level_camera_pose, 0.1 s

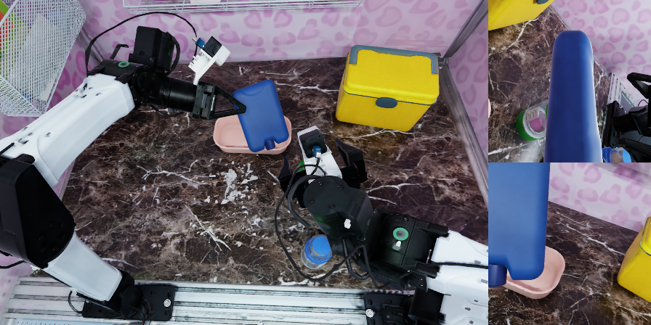R 90 472 257, -13 32 94, 95 -23 22, 92. L -49 451 358, 93 37 -4, 25 -71 -66, 25. Camera 699, -7 88 46, 100 8 0
R522618314487532594595477522092 L488613340593537496525429434025

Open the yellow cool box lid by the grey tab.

R524617315488532594594473521093 L486613340593537497526429435000
